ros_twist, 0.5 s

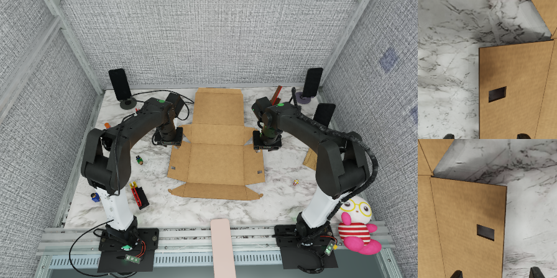R 311 -193 83, 8 -1 -100, -7 -100 0, 45. L 338 169 84, 8 0 -100, -7 -100 0, 45. Camera -144 30 856, 55 -1 -84, -2 -100 0

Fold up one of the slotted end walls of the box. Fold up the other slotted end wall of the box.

right_twist: {linear: {x: -0.001, y: 0.005, z: -0.004}, angular: {x: 0.01, y: 0.03, z: 0.00}}
right_gripper: {position: 0.044}
left_twist: {linear: {x: 0.000, y: -0.005, z: -0.002}, angular: {x: -0.01, y: 0.03, z: 0.01}}
left_gripper: {position: 0.044}
